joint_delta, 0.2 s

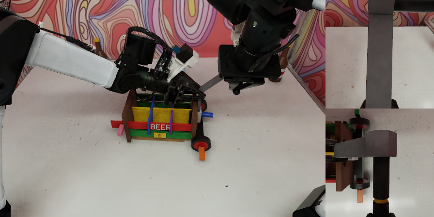R joints 36 75 80 -76 15 39, 242 -182 220, 39 -3 -92, -9 -100 0, 13. L joints -39 117 73 17 53 22, 317 -121 141, -8 -96 -27, -100 8 1, 20. Camera -127 -34 495, 74 2 -68, 0 -100 -3

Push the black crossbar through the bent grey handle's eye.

R492506504507502492487 L500500500500500500480
